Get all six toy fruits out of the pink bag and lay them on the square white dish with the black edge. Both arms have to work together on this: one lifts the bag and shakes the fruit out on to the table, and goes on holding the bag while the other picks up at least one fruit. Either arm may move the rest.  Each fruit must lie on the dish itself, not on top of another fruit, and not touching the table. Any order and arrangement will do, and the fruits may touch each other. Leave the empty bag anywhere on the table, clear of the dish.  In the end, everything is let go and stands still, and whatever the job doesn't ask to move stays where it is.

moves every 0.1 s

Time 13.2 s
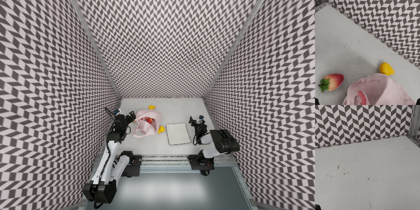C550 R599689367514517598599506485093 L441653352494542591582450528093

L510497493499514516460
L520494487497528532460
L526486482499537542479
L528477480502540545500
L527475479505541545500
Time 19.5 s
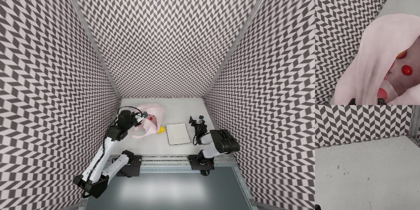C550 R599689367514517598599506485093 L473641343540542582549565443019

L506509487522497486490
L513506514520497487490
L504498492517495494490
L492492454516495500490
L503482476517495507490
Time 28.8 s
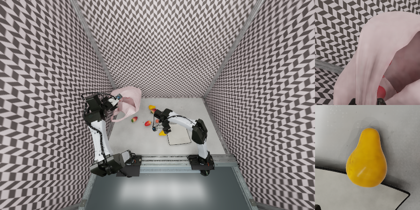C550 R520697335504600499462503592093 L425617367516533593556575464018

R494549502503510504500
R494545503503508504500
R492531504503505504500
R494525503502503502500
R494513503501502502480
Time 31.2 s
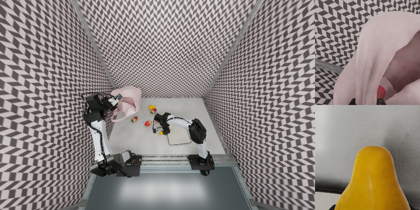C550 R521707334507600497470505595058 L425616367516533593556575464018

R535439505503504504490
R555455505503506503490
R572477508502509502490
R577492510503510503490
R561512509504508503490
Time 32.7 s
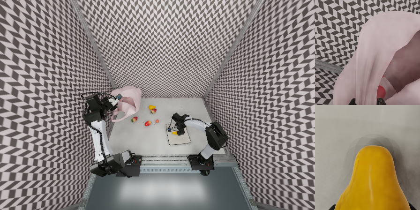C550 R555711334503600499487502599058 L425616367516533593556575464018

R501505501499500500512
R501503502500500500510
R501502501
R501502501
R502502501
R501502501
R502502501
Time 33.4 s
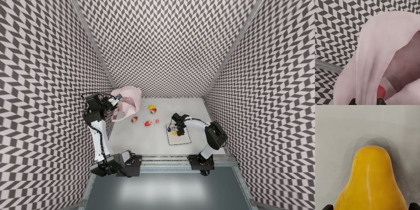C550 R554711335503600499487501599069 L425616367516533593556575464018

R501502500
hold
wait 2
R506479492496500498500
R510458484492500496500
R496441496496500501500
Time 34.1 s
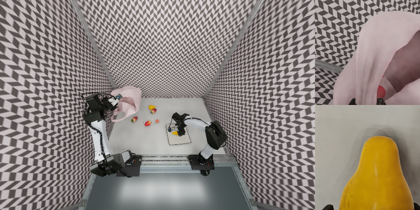C550 R556707334506600495487506599069 L425616367516533593556575464018

R479433511501501507500
R463448522502502512500
R454466527500503514500
R447490530495503513500
R441503533493503513500
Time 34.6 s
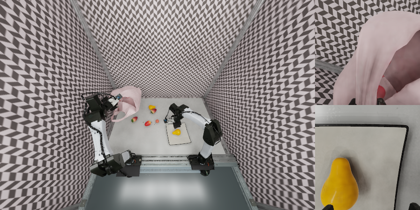C550 R543692346493600499488500599069 L425616367516533593556575464018

R436504535494504514500
R434501536495504515500
R435499536496503515500
R437499537497503515500
R449498529499502512500
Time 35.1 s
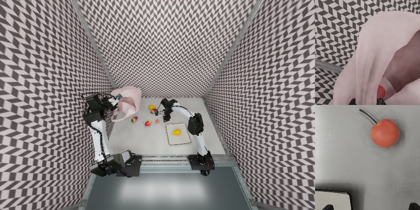C550 R517698367476597496491502600069 L425616367516533593556575464018

R459496521500502510500
R475493507499501507500
R484491500499501505500
R490491496498500504500
R491492496499500503500
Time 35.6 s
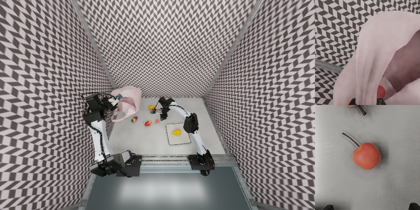C550 R511698371472596496492502600069 L425616367516533593556575464018

R491492497499500503500
R491493497499500503500
R492494497
R495497498
R498499498
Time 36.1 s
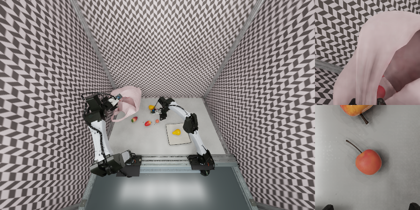C550 R509697370470595495492503600069 L425616367516533593556575464018

hold
hold
hold
R488517503503505502500
R476534506504510503500
R474546502503509502500
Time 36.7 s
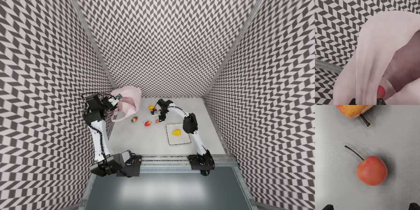C550 R506705368470595494496505600069 L425616367516533593556575464018

R476541503504506502500
R484534506504503501500
R493532507503503499500
R498521507503502498483
R500511506503501499483
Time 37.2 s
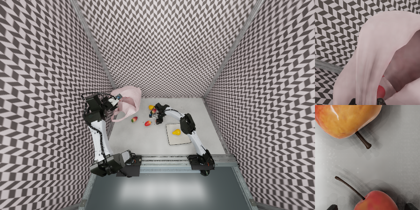C550 R501716367469595495499505600057 L425616367516533593556575464018

R501505505503501499491
R501504504503501499500
R502504503
R503505503
R503503502502500498460
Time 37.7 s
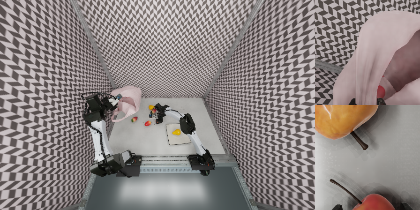C550 R501717368469595496500504600046 L425616367516533593556575464018

R501500502502500499460
R500498502501500500462
R500498502501500500464
R500498502501500500464
R500498502501500500464
R500498502
R500498502
R500499502
R500499502
R500498502
R500498502
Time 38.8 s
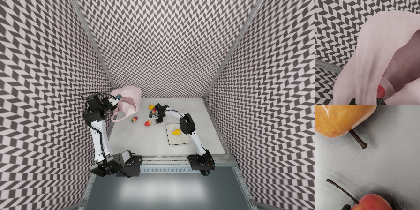C550 R501717368470595497500503600037 L425617367516533593556575464018

R500498501
hold
hold
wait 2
R512480494497499498490
R524462488495498496490
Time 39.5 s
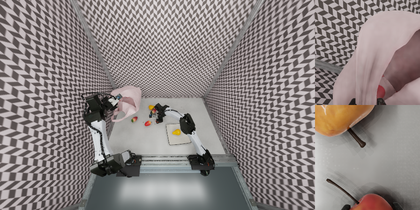C550 R502717368471596496500504600037 L425617367516533593556575464018

R530440488498495498490
R530421493503492502490
R534423488507485503490
R538436480508478502490
R549465456504471497490
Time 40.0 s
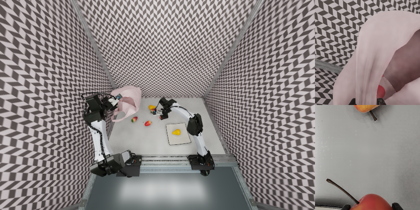C550 R513692365470595500486496599037 L425617367516533593556575464018

R557489440500467492490
R562501432498465490490
R562500433500464491490
R561497436501464493490
R560496438502464494490
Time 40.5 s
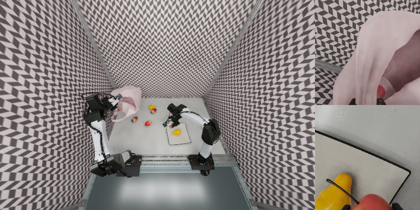C550 R534691342481598491451499587037 L425617367516533593556575464018

R552500446504467496490
R545505452505471497490
R533521463503479498490
R524535474501486498490
R516546482498492498490
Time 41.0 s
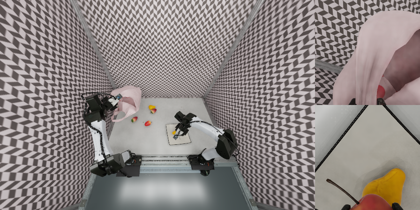C550 R552696323488599491425496566037 L425617367516533593556575464018

R511548487496496497490
R506538492497498498490
R504530494497499498490
R504522494496499498490
R505518493496499498490
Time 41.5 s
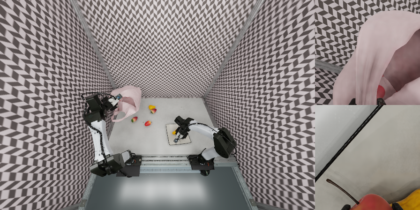C550 R554707321489599491424498565037 L425617367516533593556575464018

R505514492495499498490
R506512490495499497490
R507510490494500497514
R507509489494500497512
R507508489494500497511
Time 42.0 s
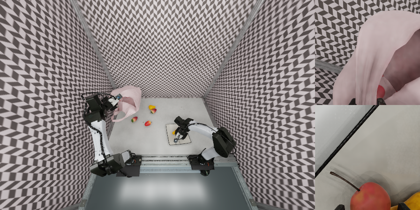C550 R553709322489599492423497564048 L425617367516533593556575464018

R507508489494500497500
R507508489494500497500
R507508488494500497500
R506506490495500497500
R505503492496500498500
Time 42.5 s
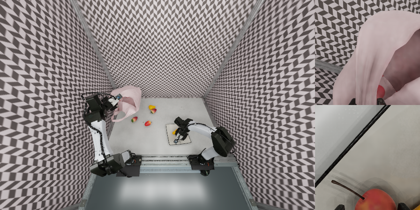C550 R554711320491599489423500564048 L425617367516533593556575464018

R503501495497500499500
R502500496
R501500497
R500500498
hold
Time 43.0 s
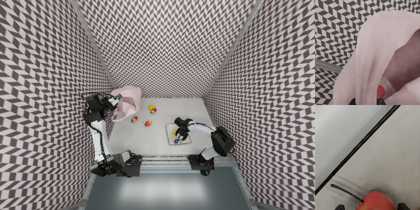C550 R555711319492599487423502564048 L425617367516533593556575464018

hold
hold
hold
R504477494497501499500
R507453487494502497500
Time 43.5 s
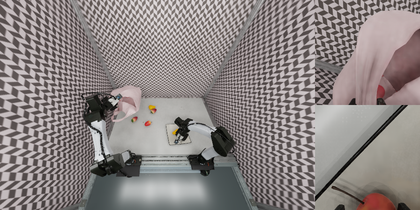C550 R556709318493598484424505564048 L425617367516533593556575464018

R489438503498505502536
R469432520503509508536
R452454532502513511519
R442476535498516511500
R434497538495517511500
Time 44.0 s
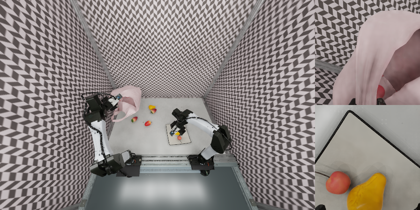C550 R542692329482597486431498573084 L425617367516533593556575464018

R427502542496519512500
R421499548498520514500
R418496550499520516500
R418496550499520516500
R419497549499520515500
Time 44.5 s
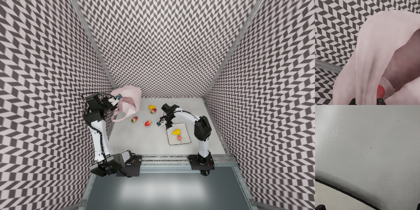C550 R518696345470594486448496585084 L425617367516533593556575464018

R420497548500518515500
R421497547500516515500
R435495539502512514500
R447492531503509512500
R466490517502505509500
